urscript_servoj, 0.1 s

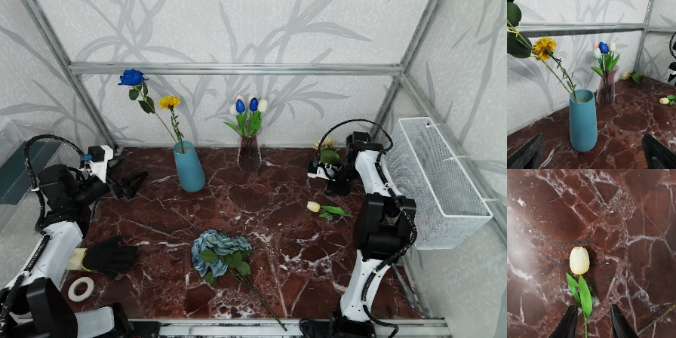R joints -9 115 101 -67 -17 -81, 424 -324 127, 18 26 -95, 95 -31 10, 28. L joints 19 73 49 13 58 8, 378 282 299, 76 -64 -10, -65 -76 2, 95. Camera -115 -63 885, 64 0 -77, 0 -100 0
servoj([-0.1527, 2.0083, 1.7661, -1.1674, -0.2891, -1.4057]) # right
rq_move(180) # right
servoj([0.3380, 1.2724, 0.8567, 0.2346, 1.0186, 0.1353]) # left
rq_move(0) # left

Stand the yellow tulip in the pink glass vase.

servoj([-0.1774, 2.0766, 1.7550, -1.2183, -0.2541, -1.4587]) # right
rq_move(179) # right
